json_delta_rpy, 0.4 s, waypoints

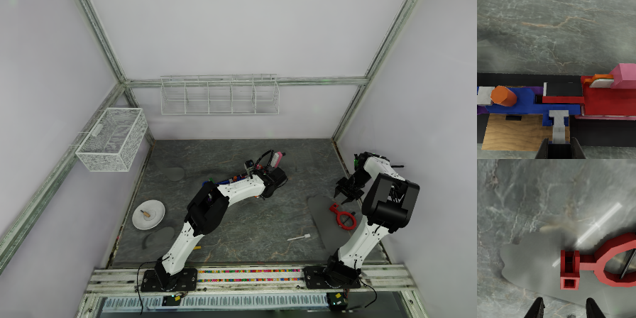R 299 -420 76, -11 19 -98, -80 -59 -3, 35. L 392 -10 88, 67 30 -68, 41 -91 1, 18. Camera -114 58 871, 64 -2 -77, -2 -100 1

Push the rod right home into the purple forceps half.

{"right": {"position": {"x": -9.5, "y": 3.3, "z": -2.9}, "rotation": {"roll": 1.2, "pitch": 2.9, "yaw": -0.6}}, "left": {"grip": 0.03}}
